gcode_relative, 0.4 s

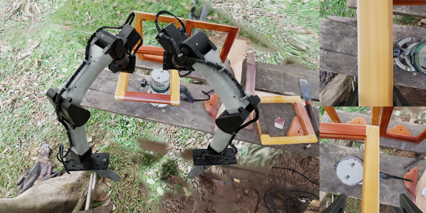R 308 -126 334, 59 -5 -81, -8 -100 0, 73. L 343 99 264, 39 2 -92, -9 -99 -6, 41. Camera -187 -27 898, 47 -3 -88, -4 -100 1

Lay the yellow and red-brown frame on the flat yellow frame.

T1 G91 G1 X0.0 Y-0.7 Z-0.1 A0.0 B0.0 C0.0 S72.4
T2 G91 G1 X0.0 Y-0.5 Z-1.0 A-0.1 B0.1 C0.0 S0.0
